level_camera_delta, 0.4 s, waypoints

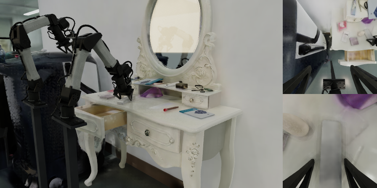R -102 328 1405, 18 84 50, 93 1 -36, 72. L -501 36 1586, 37 86 34, 70 -1 -72, 94. Camera 346, 0 21 98, 100 0 0

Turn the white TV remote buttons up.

R501513498499503500501
